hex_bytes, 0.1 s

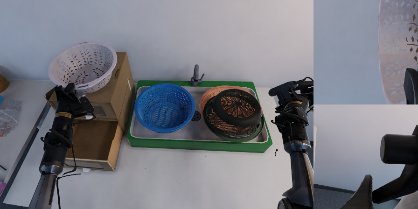R 493 556 445, 63 34 70, 60 -79 -15, 68. L -346 489 472, -11 -1 99, -1 100 1, 4. Camera 889, -5 79 61, 100 6 0

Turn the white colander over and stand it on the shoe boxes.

80080080080080080053980281D800800800800FFF
